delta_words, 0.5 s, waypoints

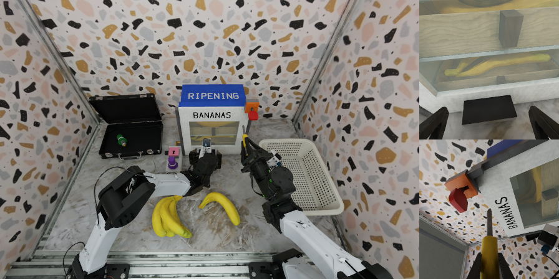R 132 506 408, -33 -13 93, -42 91 -2, 19. L -4 707 514, 8 32 94, 100 1 -9, 95. Camera 795, 1 77 64, 100 -1 0

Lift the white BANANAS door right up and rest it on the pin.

R right 0 close 19 L right 2 down 46 away 19 tipaway 0 open 1
